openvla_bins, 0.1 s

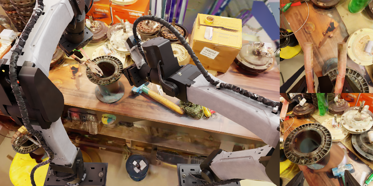R -28 -88 621, -55 -24 80, 77 -51 38, 63. L -230 -153 631, -32 27 91, 62 -66 42, 55. Camera 686, 1 -55 -84

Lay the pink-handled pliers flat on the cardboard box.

119 134 124 130 124 123 175 128 128 128 128 128 128 37
